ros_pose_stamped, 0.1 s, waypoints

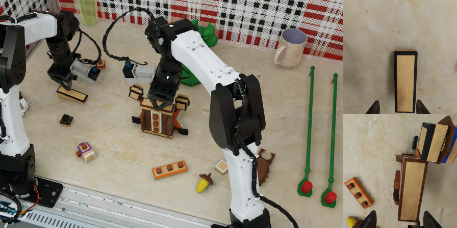R 271 -1 166, -1 21 -98, 100 5 0, 53. L 354 325 63, 4 0 -100, -100 3 -4, 44. Camera -397 -216 952, 62 17 -77, 27 -96 0
right_pose: {position: {x: 0.2714, y: -0.0010, z: 0.1664}, orientation: {x: -0.685, y: -0.721, z: -0.072, w: 0.078}}
right_gripper: {position: 0.0533}
left_pose: {position: {x: 0.3535, y: 0.3255, z: 0.0627}, orientation: {x: -0.695, y: 0.719, z: -0.015, w: 0.014}}
left_gripper: {position: 0.0438}

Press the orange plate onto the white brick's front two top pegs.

right_pose: {position: {x: 0.2061, y: -0.0372, z: 0.1879}, orientation: {x: -0.572, y: -0.819, z: -0.037, w: 0.032}}
left_pose: {position: {x: 0.3452, y: 0.3254, z: 0.0649}, orientation: {x: -0.697, y: 0.717, z: -0.001, w: -0.001}}
left_gripper: {position: 0.0445}
